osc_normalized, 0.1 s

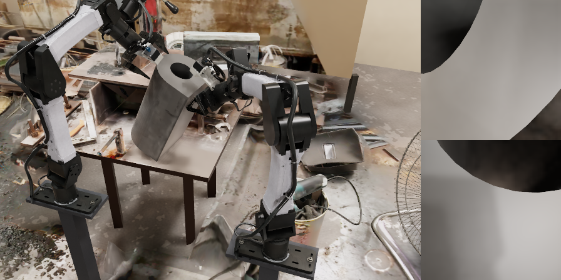R 299 5 232, 20 83 -52, 98 -22 3, 82. L 338 155 315, 39 -50 -77, -69 40 -60, 92. Camera -707 -382 845, 77 27 -57, 33 -95 0

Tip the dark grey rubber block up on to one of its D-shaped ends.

[0.008, 0.028, 0.012, -0.011, -0.007, 0.006, -0.79, 0.006, 0.031, -0.004, -0.008, 0.007, 0.018, -0.88]
